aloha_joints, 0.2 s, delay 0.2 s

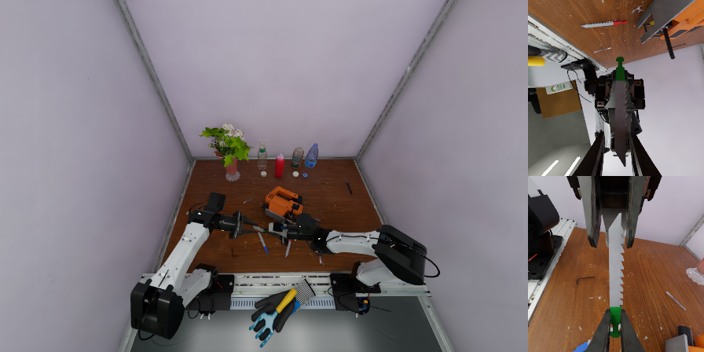R joints 57 86 31 37 -24 -21, 177 67 154, 17 94 -29, 97 -10 23, 10. L joints -13 60 46 -52 61 -103, 165 119 216, 0 -90 -44, 97 -11 22, 25. Camera -116 87 895, 63 -1 -78, -1 -100 1
[-0.219, 1.039, 0.803, -0.913, 1.070, -1.789, 0.27, 0.997, 1.501, 0.543, 0.644, -0.411, -0.369, 0.11]

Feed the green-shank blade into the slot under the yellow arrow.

[-0.221, 1.036, 0.797, -0.886, 1.051, -1.801, 0.13, 0.997, 1.501, 0.543, 0.644, -0.411, -0.369, 0.00]
